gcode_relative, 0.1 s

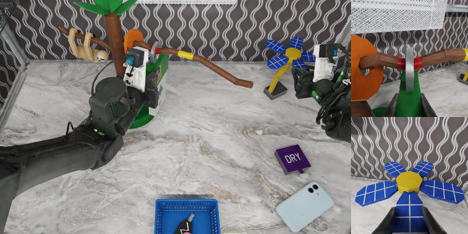R 543 -356 172, 96 17 -24, 18 -98 0, 36. L 474 61 237, 93 -37 -5, -37 -93 -1, 27. Camera 0 4 714, 57 0 -82, 0 -100 1

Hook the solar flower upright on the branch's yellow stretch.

T1 G91 G1 X0.1 Y-0.2 Z11.2 A0.0 B0.0 C0.0 S0.0
T2 G91 G1 X0.0 Y0.0 Z0.0 A0.0 B0.0 C0.0 S0.0
